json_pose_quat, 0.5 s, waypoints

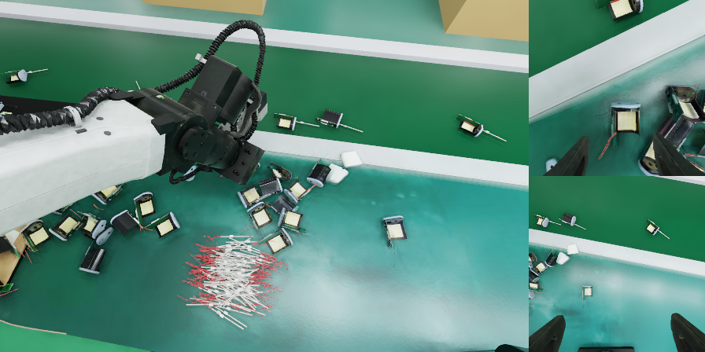R 266 -356 310, 47 0 -88, -1 -100 0, 94. L 372 37 58, 35 -24 -91, -58 -81 0, 58. Camera 113 3 509, 44 -2 -90, -5 -100 0
{"right": {"position": [0.266, -0.356, 0.310], "rotation": [0.000, 0.970, -0.005, 0.242], "gripper": 0.094}, "left": {"position": [0.372, 0.037, 0.058], "rotation": [0.065, 0.929, -0.298, 0.208], "gripper": 0.058}}

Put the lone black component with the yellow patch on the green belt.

{"left": {"position": [0.374, 0.029, 0.026], "rotation": [0.063, 0.931, -0.295, 0.208], "gripper": 0.057}}
